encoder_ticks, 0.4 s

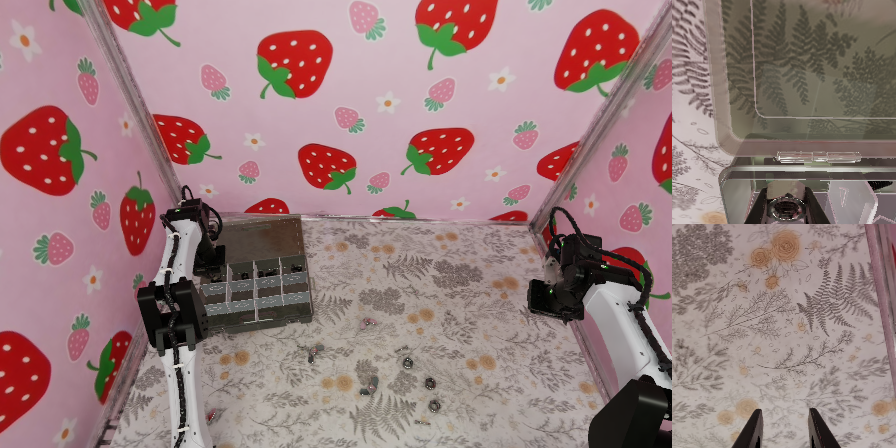R joints -13 94 81 -58 1 0, 357 -394 161, 31 -8 -95, -25 -97 0, 31. L joints 12 148 141 -80 -1 1, 492 414 51, 5 2 -100, 19 -98 -1, 24. Camera -55 53 890, 67 2 -75, 3 -100 0
1897,3117,2970,1387,2054,2049,31,2189,3736,3655,1133,2042,2064,24

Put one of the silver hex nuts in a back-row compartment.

1897,3117,2970,1387,2054,2049,31,2189,3742,3652,1129,2037,2064,0
